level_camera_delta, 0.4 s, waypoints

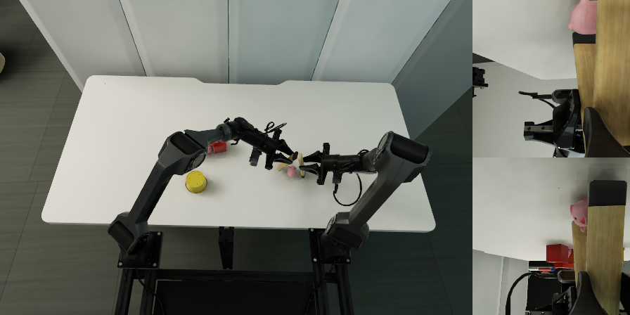R 261 928 466, -81 54 23, -28 0 -96, 28. L 206 913 483, 85 47 -24, 28 -1 96, 28. Camera 1021, 2 88 47, 100 -2 0

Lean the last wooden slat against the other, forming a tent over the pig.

R499507500500500499489 L499509499500500502488
